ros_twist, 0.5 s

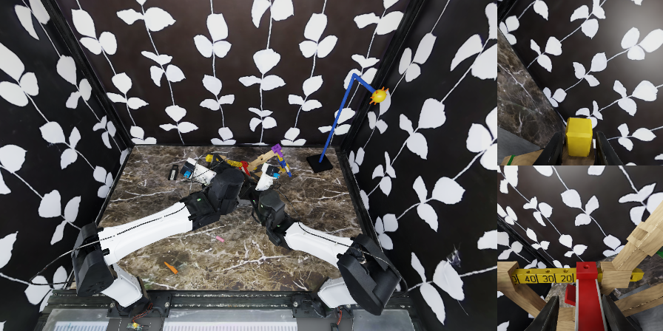R 360 -45 260, 92 39 -1, 30 -72 -62, 42. L 357 59 338, 95 28 -11, 25 -54 81, 32. Camera -118 -48 892, 64 -1 -77, 0 -100 1

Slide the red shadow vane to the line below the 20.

right_twist: {linear: {x: -0.062, y: -0.026, z: -0.023}, angular: {x: -0.12, y: 0.07, z: -0.01}}
right_gripper: {position: 0.036}
left_twist: {linear: {x: -0.047, y: -0.017, z: 0.000}, angular: {x: 0.05, y: 0.02, z: -0.06}}
left_gripper: {position: 0.032}
